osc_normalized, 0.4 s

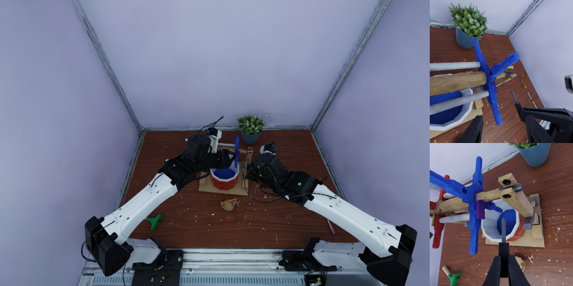R 278 -72 268, 70 30 -65, -8 -87 -49, 11. L 307 14 316, 55 -69 -48, -41 -71 57, 50. Camera -104 50 895, 64 3 -77, 1 -100 -3

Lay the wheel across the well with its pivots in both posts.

[-0.002, -0.001, 0.002, 0.004, 0.000, 0.004, 1.00, 0.024, 0.007, -0.010, -0.005, 0.010, 0.000, -0.07]
